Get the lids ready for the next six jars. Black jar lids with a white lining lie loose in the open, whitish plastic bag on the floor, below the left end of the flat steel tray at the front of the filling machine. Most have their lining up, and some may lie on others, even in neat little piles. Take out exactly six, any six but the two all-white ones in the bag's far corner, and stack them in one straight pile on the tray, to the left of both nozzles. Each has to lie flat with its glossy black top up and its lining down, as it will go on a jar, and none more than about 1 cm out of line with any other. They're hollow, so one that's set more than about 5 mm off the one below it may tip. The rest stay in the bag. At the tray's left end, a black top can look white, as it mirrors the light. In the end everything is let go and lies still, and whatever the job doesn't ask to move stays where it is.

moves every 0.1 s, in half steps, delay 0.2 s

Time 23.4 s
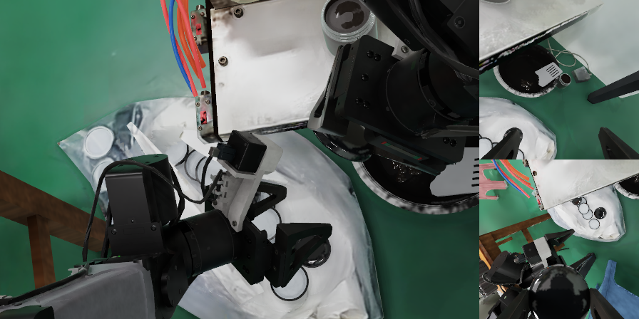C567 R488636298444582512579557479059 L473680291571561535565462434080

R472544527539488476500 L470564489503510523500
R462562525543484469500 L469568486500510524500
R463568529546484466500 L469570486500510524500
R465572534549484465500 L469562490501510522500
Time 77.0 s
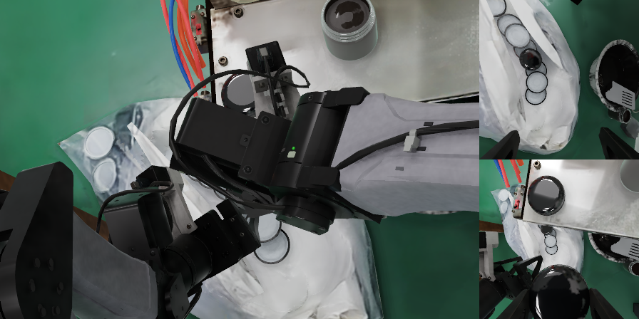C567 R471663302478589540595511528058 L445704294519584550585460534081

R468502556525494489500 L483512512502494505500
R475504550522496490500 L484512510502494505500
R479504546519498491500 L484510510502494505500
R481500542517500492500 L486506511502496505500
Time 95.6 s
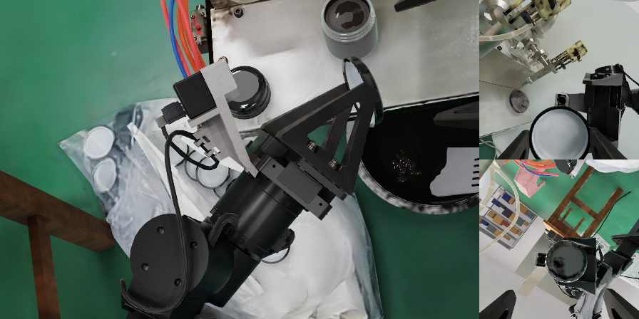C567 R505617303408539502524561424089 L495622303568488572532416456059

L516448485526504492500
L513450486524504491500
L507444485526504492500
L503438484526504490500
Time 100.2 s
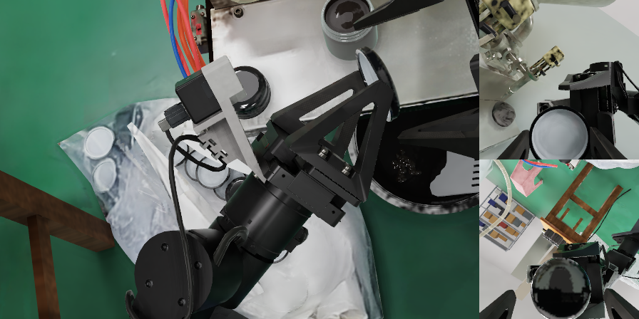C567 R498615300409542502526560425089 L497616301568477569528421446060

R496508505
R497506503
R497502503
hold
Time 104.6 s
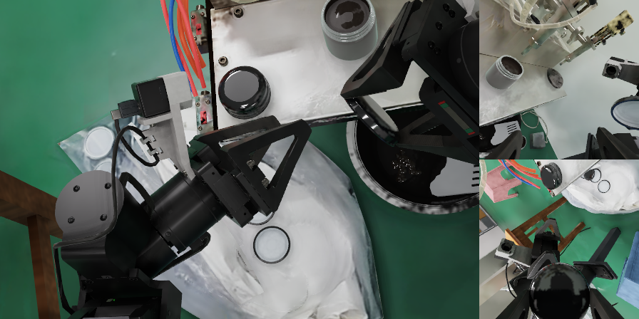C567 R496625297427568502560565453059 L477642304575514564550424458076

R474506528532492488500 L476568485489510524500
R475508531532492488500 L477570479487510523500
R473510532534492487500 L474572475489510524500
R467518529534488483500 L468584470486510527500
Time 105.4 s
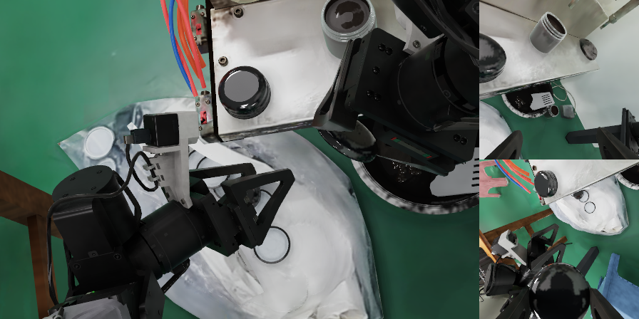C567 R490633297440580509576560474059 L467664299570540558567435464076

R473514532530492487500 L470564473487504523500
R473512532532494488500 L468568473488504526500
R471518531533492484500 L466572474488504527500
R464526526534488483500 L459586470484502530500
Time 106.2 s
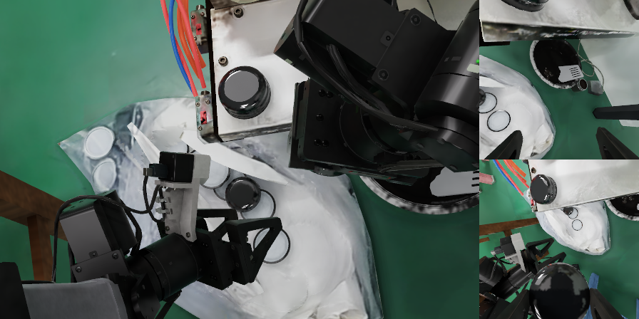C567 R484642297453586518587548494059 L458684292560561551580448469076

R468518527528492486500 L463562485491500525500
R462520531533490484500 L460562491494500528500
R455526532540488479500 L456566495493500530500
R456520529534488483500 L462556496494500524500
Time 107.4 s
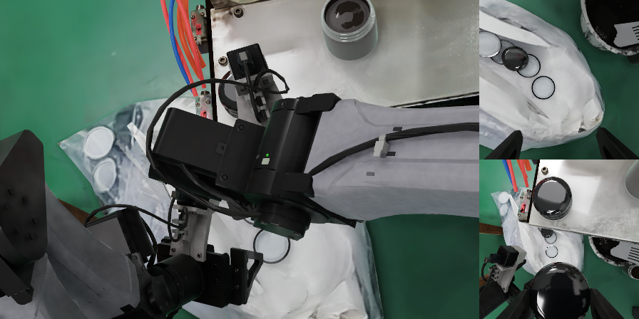C567 R468661302478588542596511527059 L445712287535584541593473476076

R476506553522494490500 L490522489493498506500
R478506549519496491500 L492520490493500506500
R479500546519498493500 L493518486494500504500
R484500545515500496500 L495516487492500503500
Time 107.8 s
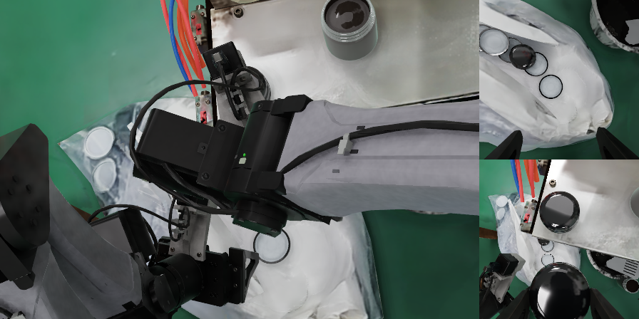C567 R465663306480586547594503533059 L443714287531586541595477477076

R488500547512500497500 L496516485492500503500
R489502548512502497500 L496518485492500503500
R488502547512502499500 L497518483490500502500
R486502540512502499500 L498516484491500500500
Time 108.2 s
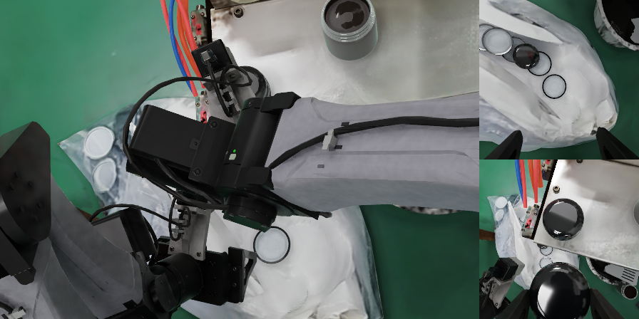C567 R464663308480585549594502535059 L442715288529587541595479477076

R489500534510502498500 L500512485494500499500
R490498531510502498500 L502512481492500499500
R493496530510504498500 L502512481492500499500
R495498531510504498500 L502512481492500499500
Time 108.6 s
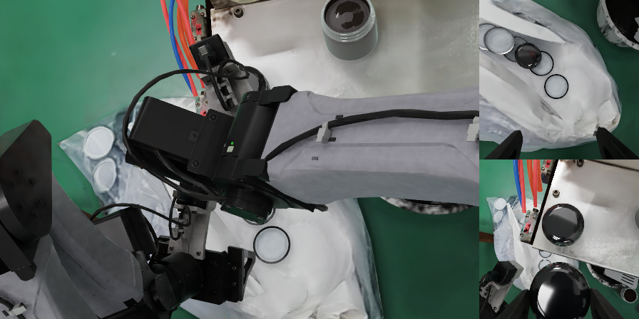C567 R463664310480585549594501535059 L441716288528587541595480477076

R495500531510504498500 L502510481492500499500
R497500525507504499500 L502508486494500499500
R499498517506502501500 L500504489
R499496508 L502504490
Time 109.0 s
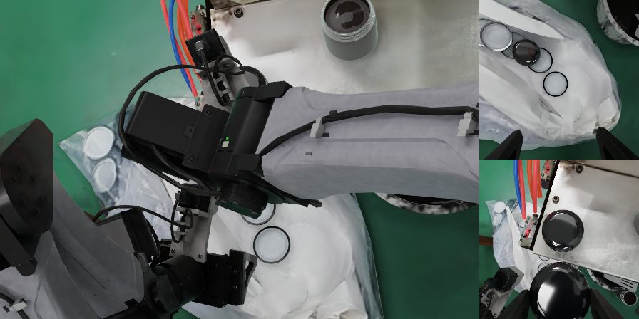C567 R462664312481584551594500534059 L442717287528588539595480477076

R497496503 L501502492
L501502494
L502502496
hold
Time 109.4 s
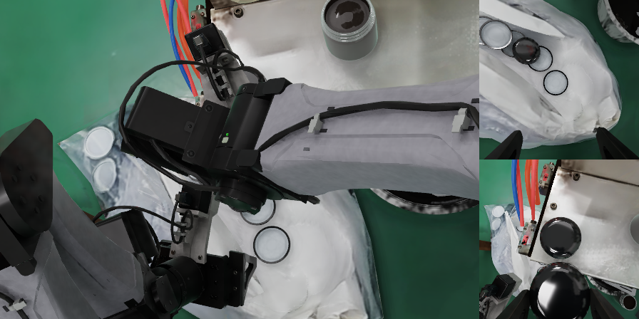C567 R462663314481583553594499534059 L441717286528588538595479477076

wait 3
R491500525
R484498550
R483498547
R481502546
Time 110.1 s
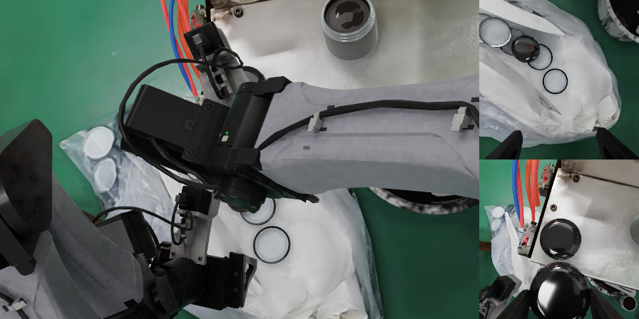C567 R462663315482582554594499534059 L441717286528588538595479478076

R480508535495494498500
R477510536494494499500
R482512529494494499500
R491512516492494499500
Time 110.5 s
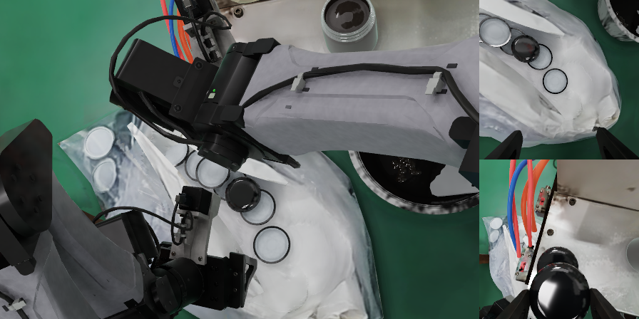C567 R459662325482581556595499532059 L441717286528588538595479478076

R488518503492494499500
R486524496491494500500
R490530493491494500500
R492530494493494501500
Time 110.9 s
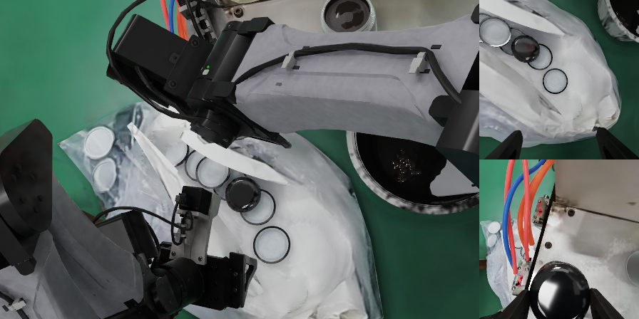C567 R458663329483581556595497532059 L441717286528588538595479478076

R492528494492496503500
R494532493492496503500
R498538490491496500500
R500536489491496500500
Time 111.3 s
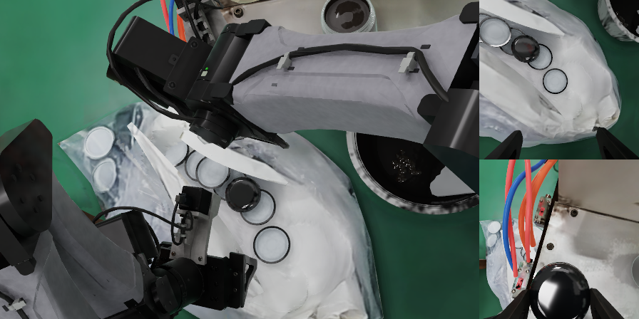C567 R457664330482581556594498533059 L441717286528588538595479478076

R504534486490496498500
R504532486490496498500
R504532486490496498500
R504530486490496498500
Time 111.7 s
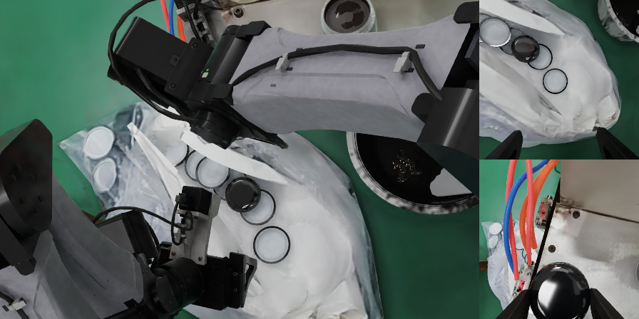C567 R457665330482581556594499533059 L441717286528588538595479478076

R504530486490496498500
R506526487492496499500
R504518491495498498500
R502508496
hold
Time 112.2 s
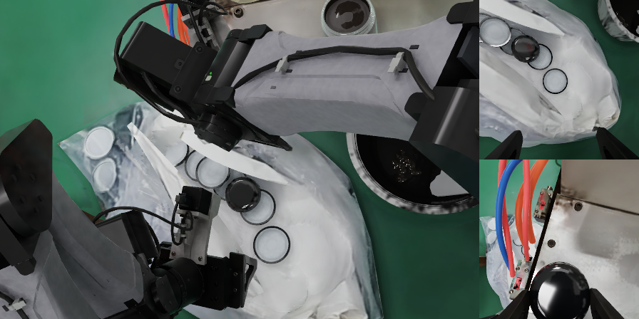C567 R457668329482583553594499534059 L441717286528588538595479478076

R497496501
R497496501
R497496501
R497496501
R497496501
R497496501
R497496501
R497496501
R497496501
R497496501500500500521
R500496500500500500521
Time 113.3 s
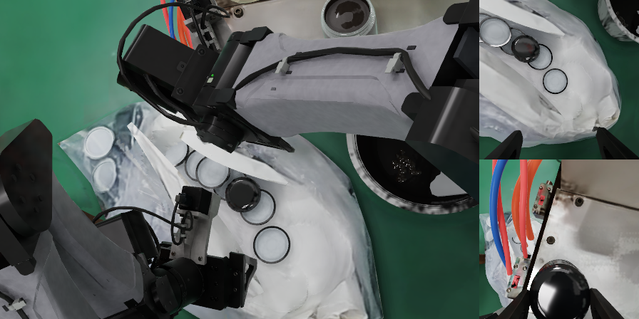C567 R457669328482583553594499534059 L441717286528588538595479478076

R500498500500500500514
hold
hold
hold
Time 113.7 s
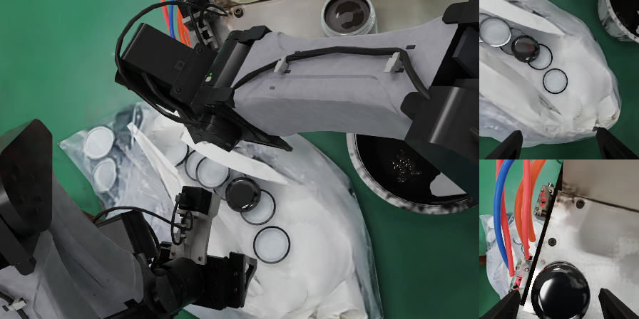C567 R457669329482583553594499534080 L441717286528588538595479478076

R504494495 L502500501502498496500
R505488494 L503502503501498492500
R507470484 L510508507504496482500
R511450476 L513510515508494473500
R502442452491500505500 L520510520510490463500
R486434428484500510500 L523506528514490458500
R478436427484500515500 L521498531516492464500
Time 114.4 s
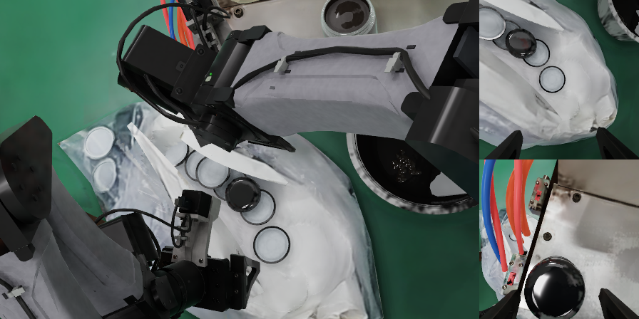C567 R460669327485585550594496534080 L443721285535587536594470482076

R484450414478504519500 L517498530515492467500
R498466407472508518500 L514500526511494472500
R502472404469512519500 L512504523508494473500
R519472399465516524500 L510504522501498492500
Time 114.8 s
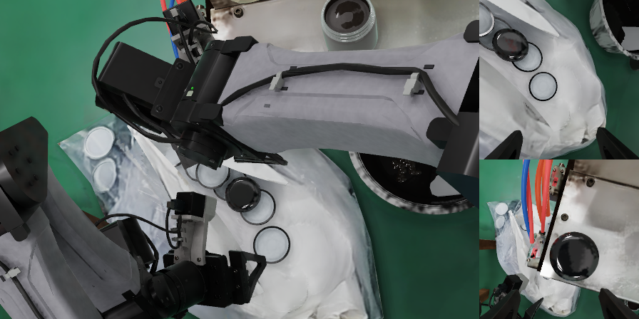C567 R456664318481588544594503535080 L444724287544581540590458486076

R538474396461520524500 L512506517494504508500
R542478418467518520500 L513502510494504513500
R548470427466520522500 L512508517491506525500
R557468432464520526500 L503510523491504533500
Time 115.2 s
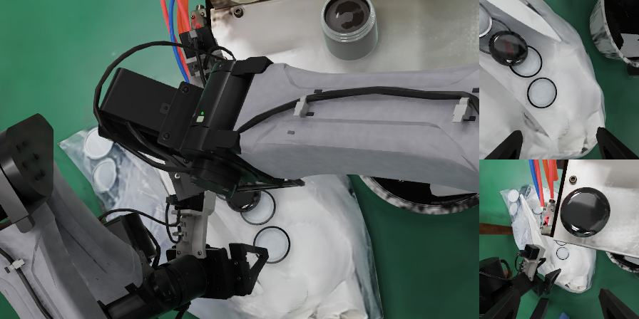C567 R458661305475591532595517527080 L445726289546580539589456487076

R553472441469516521500 L499506526495504531500
R557462451469518525505 L494506532498504534500
R562460460468522527505 L491506535498502539500
R563470467470520522500 L490504531498500534500
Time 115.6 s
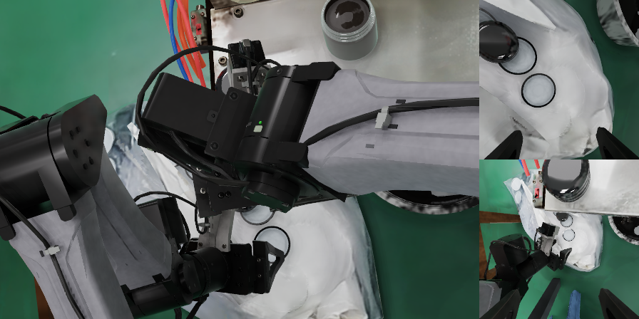C567 R465656296467592521594530515082 L449730290536588530593468484076

R562462471469520525500 L494504528499502532500
R566460471466520526500 L488504526499500532500
R565470472469516521500 L487500525500500529500
R569464474468518523500 L490502522500502524500
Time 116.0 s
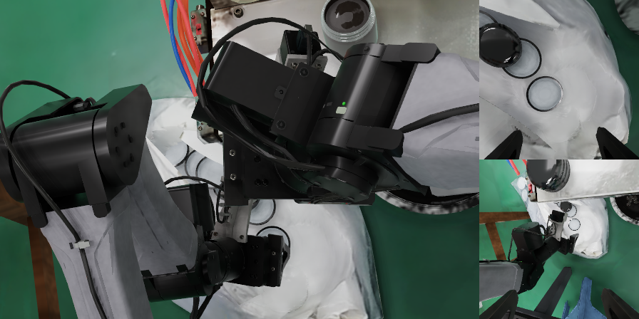C567 R475650294458590513591542500084 L449733292523594526597482482076

R569462474466516526500 L490504517499500522500
R564474474469514521500 L491502516501500518500
R564466474465514524505 L492506512500500515500
R564464474463514527505 L493510506499500513500
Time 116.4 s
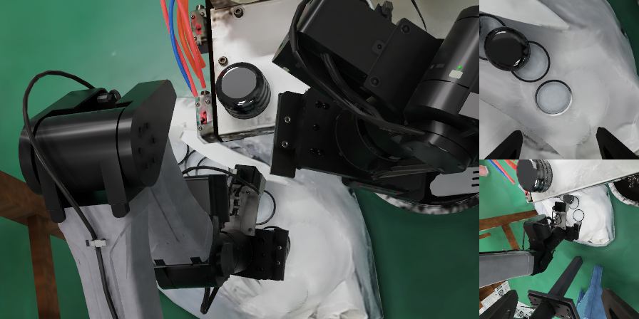C567 R484644294450586509585551486084 L449734294514596525598491480076

R554474474468510523500 L494510504500500511500
R553468476466512526500 L496512498498500510500
R551462475463510529500 L497514497497500507500
R555456485459514536500 L496516498499500506500
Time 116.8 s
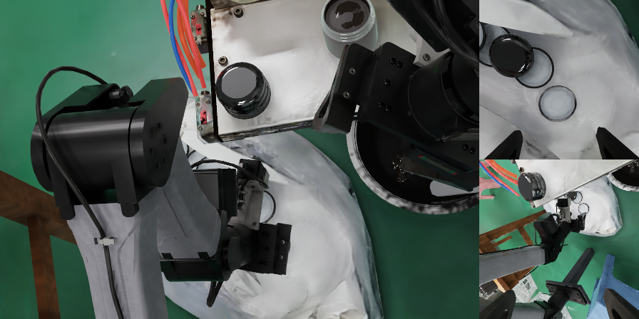C567 R493638296440580506576558470089 L449735296510596525598495480076

R552448486460514539500 L496516500
R534442483462510544500 L497512497
R523436484466510546500 L498508504
R506442481476502538500 L499504508
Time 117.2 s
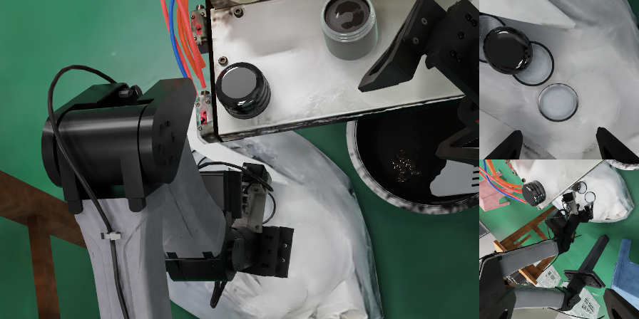C567 R503633300430572502561561449089 L449738294509597523598496480076

R498442486481502537500 L499502508
R494448489482504536500 L499502506
R495450496480506535500 L499502506
R494460493483504528500 L499500508
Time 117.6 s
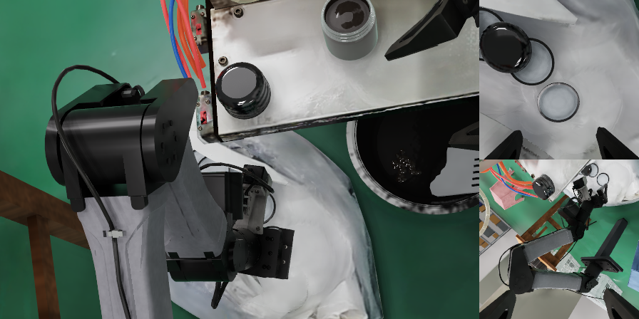C567 R506626301419559501545563437089 L449739294508597523598496480076

R493462492484504526500 L499500508
R493464492485504524500 L500498511
R493464497485508524500 L500498509
R492464499487508525500 L499500506
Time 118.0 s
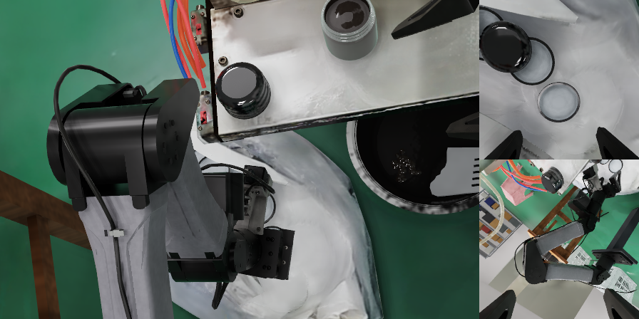C567 R506623303414552501537563432089 L448739294508597523598497480076

R493468497488504521500
R492468499492504523500
R492468499492504523500
R492472499495504520500
